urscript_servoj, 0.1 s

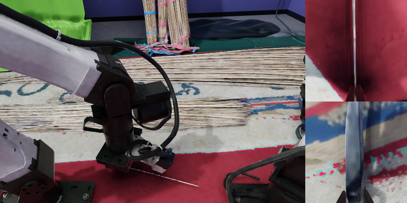R joints -39 97 60 -53 0 -23, 223 -428 33, 1 0 -100, -28 -96 0, 20. L joints -67 77 38 -53 0 38, 71 88 21, -2 3 -100, -97 26 3, 2. Camera -164 6 432, 75 3 -66, 2 -100 -2
servoj([-0.6760, 1.6920, 1.0464, -0.9188, 0.0029, -0.3954]) # right
rq_move(199) # right
servoj([-1.1677, 1.3415, 0.6554, -0.9324, 0.0061, 0.6679]) # left
rq_move(250) # left

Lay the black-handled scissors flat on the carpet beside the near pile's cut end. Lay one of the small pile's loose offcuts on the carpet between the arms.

servoj([-0.6801, 1.7215, 1.0032, -0.8808, 0.0105, -0.3824]) # right
rq_move(255) # right
servoj([-1.1780, 1.3424, 0.6445, -0.8957, 0.0019, 0.6485]) # left
rq_move(255) # left
